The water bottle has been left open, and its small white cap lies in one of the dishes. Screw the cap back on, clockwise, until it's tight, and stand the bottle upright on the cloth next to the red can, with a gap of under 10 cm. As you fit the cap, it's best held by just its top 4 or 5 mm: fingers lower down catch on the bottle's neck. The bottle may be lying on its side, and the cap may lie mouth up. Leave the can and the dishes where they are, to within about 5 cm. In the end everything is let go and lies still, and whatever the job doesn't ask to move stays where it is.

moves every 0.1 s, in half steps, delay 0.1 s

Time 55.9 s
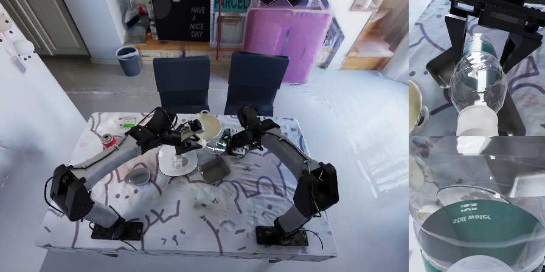C555 R521696375441579517506526404059 L500678369580556519513514402031

R492496491 L511512504592566521490
R492498487494498504490 L500500500500500500490
R488498484492498506490 L500500500500500500490
R489496482491498508490
R489496482493498508490
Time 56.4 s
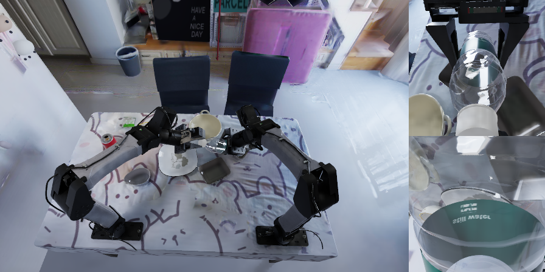C555 R522696376442579519506528404059 L500678370580557520503529404031

R489496482491498508490 L500500500516512503490
R489496482492498506490 L500500500533522509490
R489496482492498506490 L501500498531522508490
R488496484493498508490 L500500500525518506490
R489496482491498508490 L503500499525518506490
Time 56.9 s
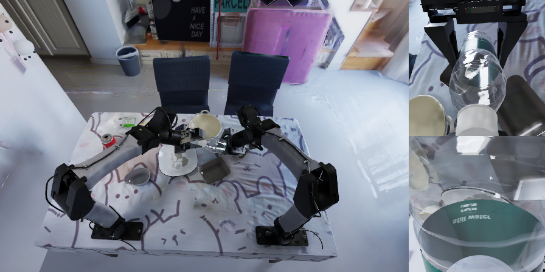C555 R522696376442579519506528404059 L500678370580557520501532405031

R489498482491498508490 L501500498525518506490
R489498482491498508490 L501500498525518506490
R490498480491498508490 L501500498523518505490
R490498480491498508490 L501500498523518505490
R490498480491498508490 L501500498523518505490
R495500490495498503534 L501500498511508504490
R500500500500500500534 L500502500500500500490
R502500501501500498521
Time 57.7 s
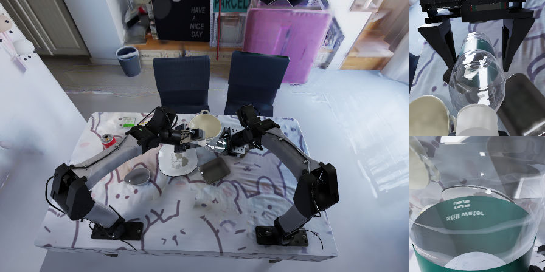C555 R520695375440578518507527404091 L500678371580557521500535406031

R510504508504504495500
R530482504504504493500
R547460498505504491500
R564440491505506491500 L477482493496496499490
R578426485503506490500 L452468486496494499490
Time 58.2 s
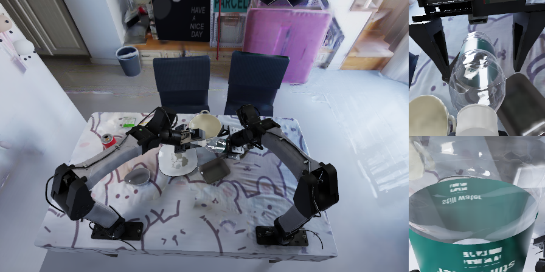C555 R520692375438577517507527404091 L500679371580557521500534406031

R586424475501504490500 L426460482494490500490
R583432470500502487500 L407452474494486500490
R581440463496502486500 L399460469492486499490
R581444459494502486500 L400478464489486501490
R564464464494502487500 L400496464486486504490
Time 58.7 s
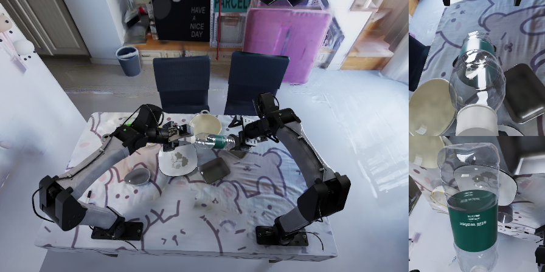C555 R531675374437575521505531405091 L485672370577556529511533406030

R548486467494502487500 L402502464486486504490
R535504471494500487500 L403500462486488504490
R530506480495502488500 L404498460489488503490
R530504486497504489500 L406498459489490503490
R529504488499504489500 L407502455489490503490
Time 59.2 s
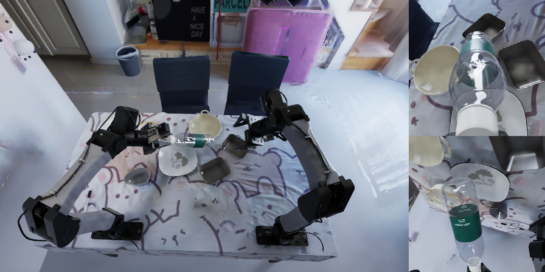C555 R534672371437576518507529404091 L466672369571560537525527407030

R530502491500504487500 L410502454488492505490
R530502491500504487500 L412504453490494505490
R530502491500506487500 L415502451489496507490
R530502493499506489500 L417496450491496510490
R530502493499506489500 L420488449493498515490
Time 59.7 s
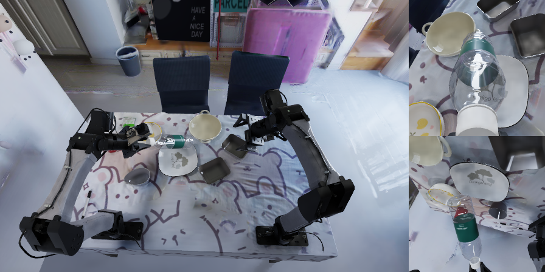C555 R534672371437576518507529405091 L446675367562566542537522410030

R530502493500506487500 L422478449497502516490
R530502493500506487500 L422474448499504523490
R530502493499506489500 L422480448495504528490
R530502493499506489500 L424486448492506537490
R530502493500506487500 L422492449490506545490
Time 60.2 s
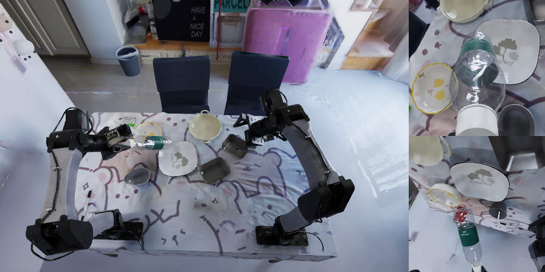C555 R534672371437576518507529405091 L430671364551573546539529412030

R530502493500506487500 L426492449490508551490
R530502493499506489500 L431492448488510555490
R530504493500506487500 L434490451488512557490
R530504493500506487500 L433492453488510557490
R530502493499506489500 L429496458485510558490
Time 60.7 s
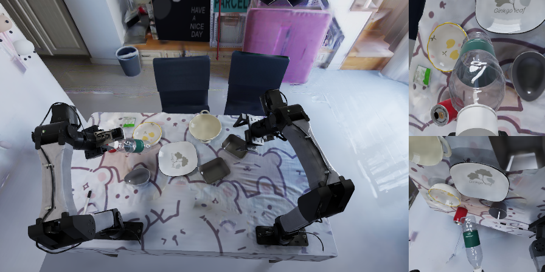C555 R534672371437576518507529405091 L417669362527585545526539412030

R530504493499506489500 L428500462482510557490
R530504493500506487500 L426508476476512555490
R530504493500506487500 L425518486470514553490
R530504493499506489500 L436534502462514540490
R530502493499506489500 L450542513457514528490
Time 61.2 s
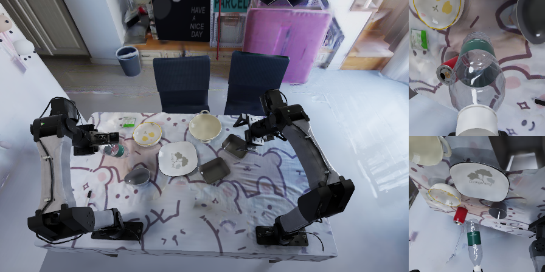C555 R534672371437576518507529405091 L403671362500593536510536407031

R530504493500506487500 L469528505465512516490
R530504493500506487500 L479522501469512511490
R530504493499506489500 L485514495473510506490
R530504493500506487500 L487514496472510503490
R530504493500506487500 L492512485474510502490
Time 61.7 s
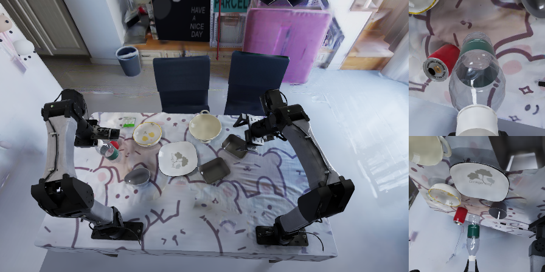C555 R534672371437576518507529405091 L397679371494598521504521402031

R530504491500506487500 L496508480477508501490
R530504491499506489500 L497504478479506501490
R530504491500506487500 L496502480479506500490
R530504491500506487500 L497506478477506499490
R530504491499506489500 L499504477477506499490
